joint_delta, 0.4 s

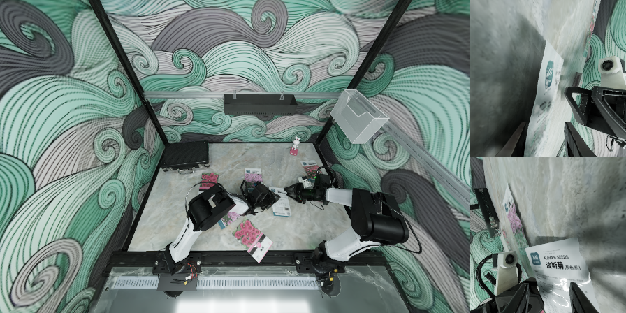R joints -12 98 38 -8 -51 31, 319 -236 43, 40 71 -58, -31 -49 -82, 38. L joints -55 127 65 32 13 -84, 285 -169 26, 30 -82 -49, 19 -45 87, 37. Camera -54 60 795, 64 0 -77, 0 -100 0

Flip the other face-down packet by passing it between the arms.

R498501501501501495501 L500496500506499502502
